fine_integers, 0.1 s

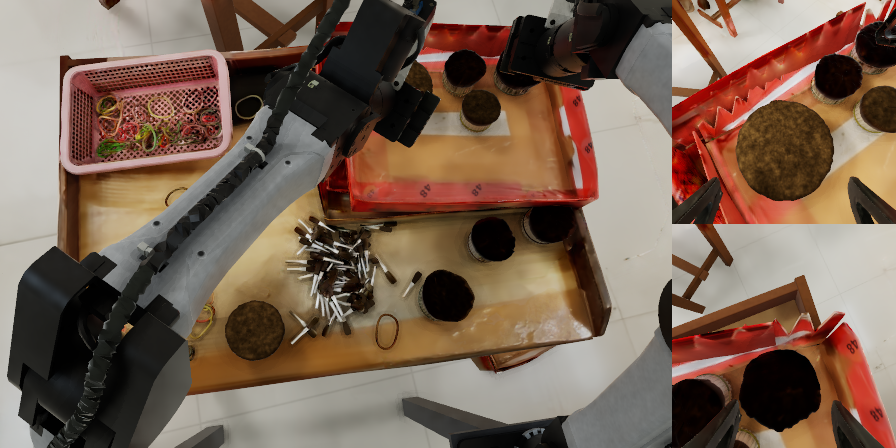R 502 -342 120, 46 -17 -87, -34 -94 0, 67. L 473 -137 126, 53 -45 -72, -65 -76 0, 92. Camera 151 4 655, 27 -9 -96, -13 -99 6
50240,-34236,11959,29092,-5086,7662,6663,47336,-13724,12613,25285,-9302,10157,9221

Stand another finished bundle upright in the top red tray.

47775,-33941,13789,29108,-5179,7424,6754,44103,-11228,13628,25252,-9443,10151,9317
